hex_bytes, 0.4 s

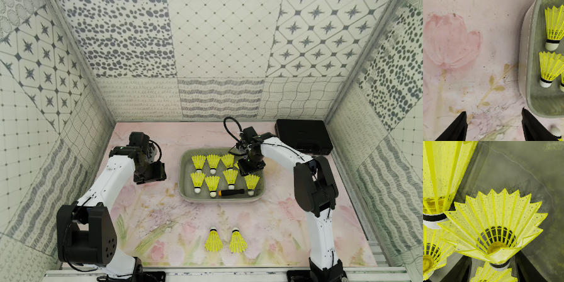R 155 847 518, -13 99 9, 90 8 43, 48. L -213 756 437, 19 95 25, 98 -21 5, 60. Camera 878, 0 77 64, 100 0 0

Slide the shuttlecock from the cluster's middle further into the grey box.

8097FB82A806803806D13800800800800800800587
